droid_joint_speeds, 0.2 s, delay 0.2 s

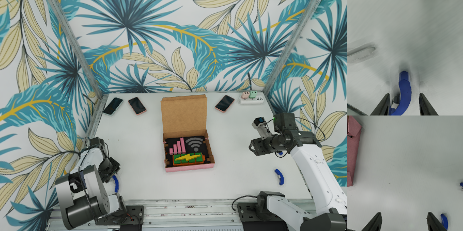R joints -6 58 54 -62 -8 -18, 233 -303 172, 41 11 -91, 25 -97 -1, 56. L joints 22 75 35 -50 1 -31, 166 371 27, -1 -1 -100, 80 -60 -1, 37. Camera -128 65 859, 62 0 -78, -2 -100 -2

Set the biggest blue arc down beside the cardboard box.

[0.00, 0.00, 0.00, -0.01, 0.01, 0.00, 0.40, 0.00, 0.00, 0.02, 0.00, 0.00, 0.00, 0.59]
